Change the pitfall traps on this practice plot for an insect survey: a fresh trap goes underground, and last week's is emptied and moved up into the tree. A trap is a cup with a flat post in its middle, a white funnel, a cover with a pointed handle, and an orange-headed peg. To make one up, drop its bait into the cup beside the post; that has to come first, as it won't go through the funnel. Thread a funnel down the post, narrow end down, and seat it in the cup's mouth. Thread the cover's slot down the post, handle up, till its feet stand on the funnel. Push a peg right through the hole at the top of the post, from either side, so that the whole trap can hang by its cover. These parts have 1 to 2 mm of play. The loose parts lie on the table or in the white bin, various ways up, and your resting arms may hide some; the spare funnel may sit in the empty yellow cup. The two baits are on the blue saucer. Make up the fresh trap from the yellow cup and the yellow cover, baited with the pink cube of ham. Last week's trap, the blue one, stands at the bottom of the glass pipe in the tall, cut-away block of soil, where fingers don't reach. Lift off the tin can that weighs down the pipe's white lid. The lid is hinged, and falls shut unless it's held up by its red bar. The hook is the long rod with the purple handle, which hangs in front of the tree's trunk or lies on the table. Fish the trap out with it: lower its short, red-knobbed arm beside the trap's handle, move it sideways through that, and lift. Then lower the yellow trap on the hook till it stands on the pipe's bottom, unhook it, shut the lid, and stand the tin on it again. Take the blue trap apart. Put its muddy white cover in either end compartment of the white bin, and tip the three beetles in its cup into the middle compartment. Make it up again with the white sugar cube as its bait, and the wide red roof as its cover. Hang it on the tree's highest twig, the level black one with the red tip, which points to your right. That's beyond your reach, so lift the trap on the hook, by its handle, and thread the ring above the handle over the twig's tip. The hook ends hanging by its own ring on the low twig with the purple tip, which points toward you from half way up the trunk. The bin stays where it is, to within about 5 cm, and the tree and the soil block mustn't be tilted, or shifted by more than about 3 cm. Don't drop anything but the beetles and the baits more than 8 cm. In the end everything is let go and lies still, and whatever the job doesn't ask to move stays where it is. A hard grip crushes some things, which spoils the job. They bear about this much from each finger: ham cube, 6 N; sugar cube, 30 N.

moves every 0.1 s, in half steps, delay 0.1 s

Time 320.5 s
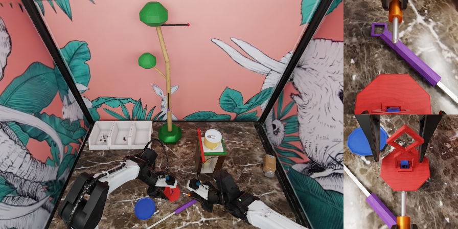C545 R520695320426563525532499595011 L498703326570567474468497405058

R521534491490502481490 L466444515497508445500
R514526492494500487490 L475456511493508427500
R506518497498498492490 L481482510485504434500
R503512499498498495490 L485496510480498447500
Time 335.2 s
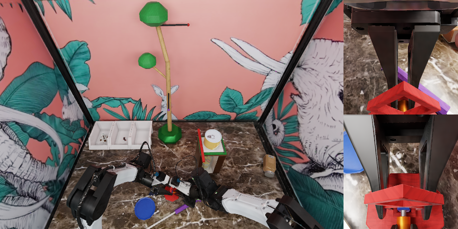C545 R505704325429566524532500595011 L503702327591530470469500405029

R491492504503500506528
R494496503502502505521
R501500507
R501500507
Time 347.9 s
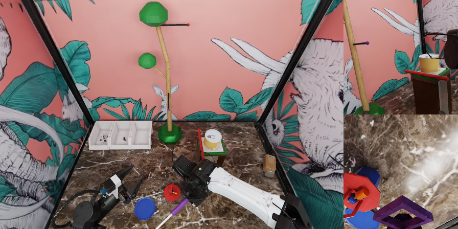C545 R520690315489599503562510422018 L471649326570476568571513431058

R476340493571434472490 L485688409450566539500
R472354493574432471490 L482652426461556533500
R469366494574432471490 L482618439468548523500
R468378496575432469490 L497560452482536511500
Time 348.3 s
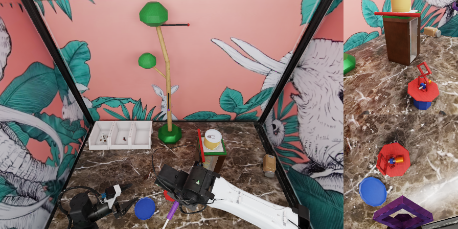C545 R510665311491593535588524459018 L464679318586512550550503413058

R464386495574432466490 L506528457496526502500
R456390496576432467490 L511514460501518498500
R450386495577430470490 L509500473504512498500
R442380492577430474490 L507492483504508498500
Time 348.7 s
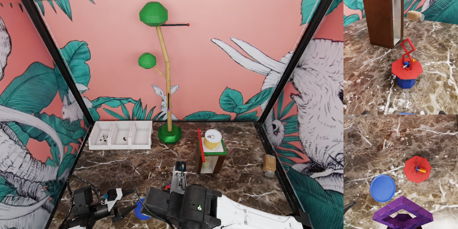C545 R502652306485582556598520497018 L463686314590520539540498408058

R434372490578428480490 L503490490503506495500
R429360487580428485490 L504490493503504495500
R427354484579428490490 L503492495
R436342482582430494490 L502492497
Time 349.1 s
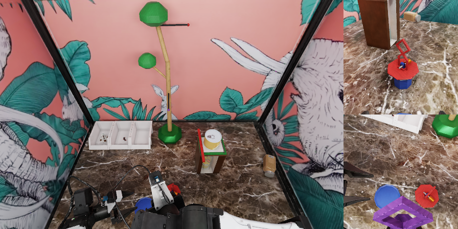C545 R490639301467563571590497544018 L464685312591518537538500407058

R444338482583434496490 L501496498
R445340476583434496490
R443344470582430498490
R441372462580428502490
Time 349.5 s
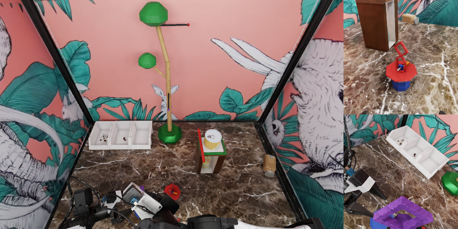C545 R480625296444542572566470569018 L464685312592517536537500407058

R438394456578426505490
R443444458569432507490
R449476464562438508490
R470500476547454511490
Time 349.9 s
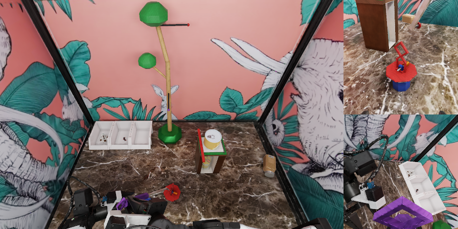C545 R472622291425529560538445574018 L464685312592517536537500407058

R486502485534468517490
R500486488522480526490
R509474492514488531490
R512470495511494534490
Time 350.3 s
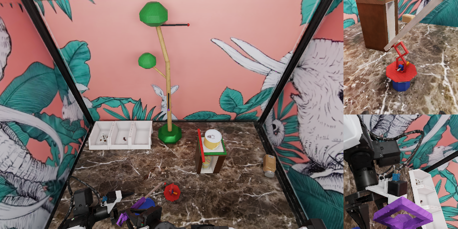C545 R468641287417529547515430570018 L464685312592517536537500407058

R514472499508498534490
R513484501506500531490
R514494499504500525490
R515482497504500525490
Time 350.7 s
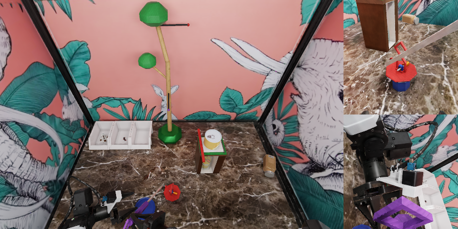C545 R470651287416527546515429569018 L464685312592517536537499407058

R517466498503500527490
R518452496503500527490
R518448496503500527490
R513442498504500525490
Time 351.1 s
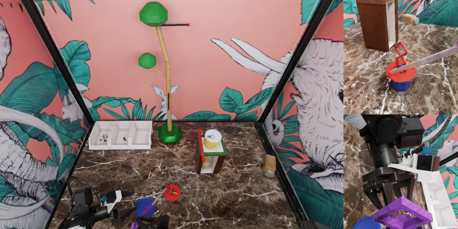C545 R473658286416528546514428569018 L464685312592517536537499407058

R507440499504500525490
R503438499502502524490
R503438499503502523490
R503438499503502523490
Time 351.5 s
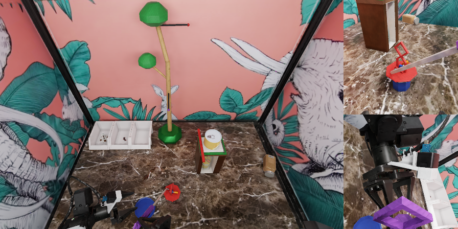C545 R474659286416527546515428568018 L464685312592517536537500407058

R503438499503502523490
R502442501503500520490
R501458503503500515490
R499476502502500508490
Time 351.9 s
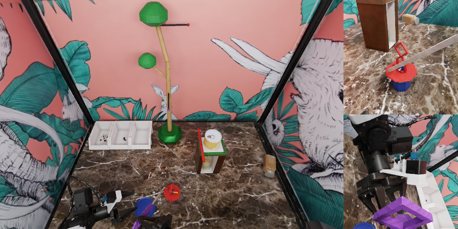C545 R475654286414522547519429568018 L464685312592517536537500407058

R497490501
hold
hold
hold
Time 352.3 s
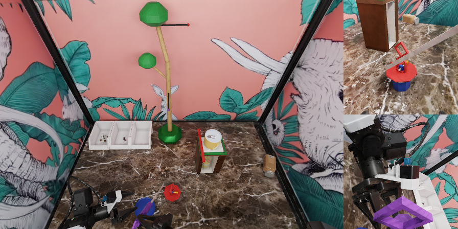C545 R475651286414518547522429567018 L464685312592517536537500407058

R500504500
R503506499
R506510497
R508514498
R510518494
R511522493498500496490
R508518493
R507512495
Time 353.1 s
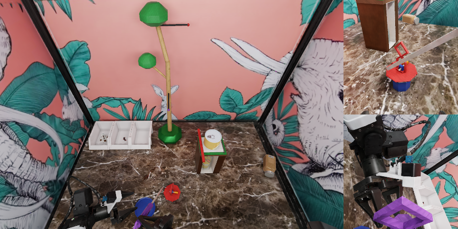C545 R475652286414518547522429567018 L464685312592517536537500407058

R508512498
R506514497
R506514497
R506516497
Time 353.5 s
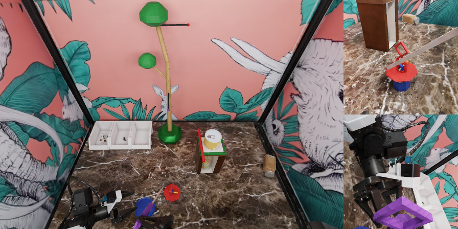C545 R476652286414518547522429567018 L464685312591517537537500407058

R505514498
R503510499
R502506501
R500504500
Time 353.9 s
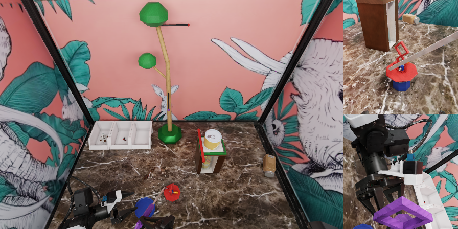C545 R476653285414518547522429567018 L464685312591517537537500407058

R500506500
R500504500
hold
hold
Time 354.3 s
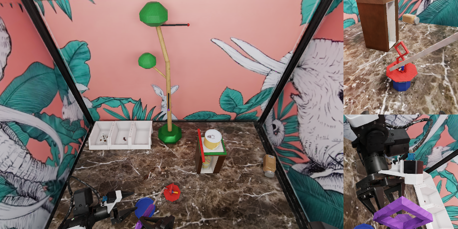C545 R476653285414519547522430568018 L464685312591517537537500407058

hold
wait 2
R505500498
R511500497
R516500495
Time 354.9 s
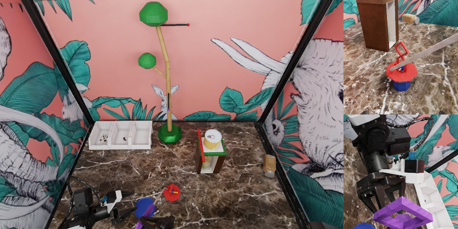C545 R477654285414519547521430568018 L464685312591517537537500407058

R517500494
R517500494
R516502495
R518502496
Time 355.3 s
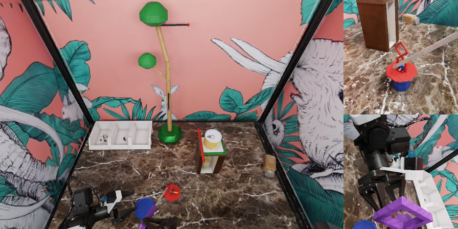C545 R479653284414519547521430568018 L464685312591517537537500407058

R518502496
R519502495
R517500494
R511502497
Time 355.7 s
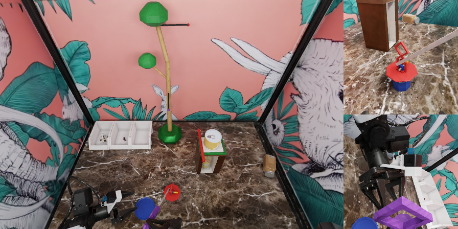C545 R482653284413519547521430568018 L464685312591517537537500407058

R505504498
R502506501
R502506501
R502504501
R502504501
hold
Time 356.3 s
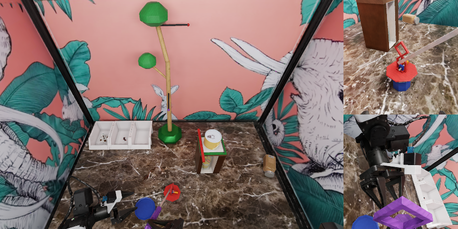C545 R483653283414519547521430568018 L464685312591517537537500407058

hold
hold
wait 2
R498496499 L497460533503494495500
R498492499 L497420565507490488500
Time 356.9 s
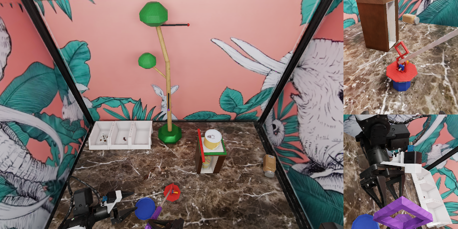C545 R483653284414519547521429568018 L464684312591517537538499407058

R498488499 L499386591512486484500
R497480501501500498490 L503366605515486481500
R499466502 L502356614516484479500
R499450502501500498490 L500354617516482477500
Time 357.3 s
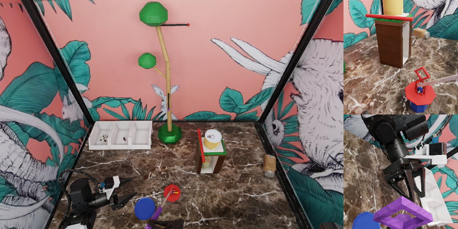C545 R483654283414521547520429568018 L464674322590511542542501409058

R497426501500500504490 L499356615516482477500
R497410501500500509490 L499354612516482477500
R497428501502500508490 L500354613517482478500
R497450501503500506490 L500360613516482477500
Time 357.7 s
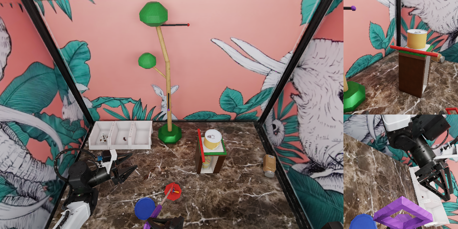C545 R483647283414521547520430568018 L464652343588499548548500412058

R497470501 L501366611514482476500
R497476501 L500368610512482475500
R497472501 L500368610512482475500
R497472501502500505490 L499368612512482475500
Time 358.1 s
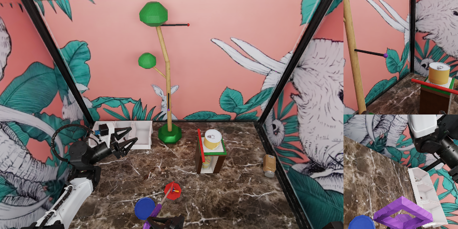C545 R483645283414521547520430568018 L464631361584486553554501416058

R497472501502500505490 L499374615509480475500
R497478501 L499378615508480474500
R499488502 L500386617503482474500
L498392621500482475500
